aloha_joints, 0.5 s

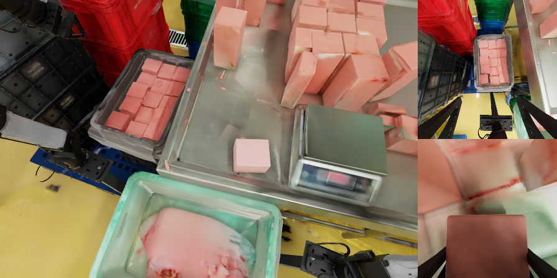R joints -53 127 101 -42 -17 -38, 351 -821 29, 46 -11 -88, -20 -98 2, 84. L joints 14 76 98 -84 6 11, 270 490 278, 48 2 -88, 2 -100 -1, 95. Camera -81 -73 705, 40 16 -90, 37 -93 0
[0.242, 1.319, 1.709, -1.465, 0.097, 0.193, 1.00, -0.921, 2.209, 1.762, -0.732, -0.302, -0.672, 0.88]

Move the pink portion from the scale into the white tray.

[0.242, 1.319, 1.709, -1.465, 0.097, 0.193, 1.00, -0.920, 2.214, 1.759, -0.729, -0.345, -0.680, 0.84]
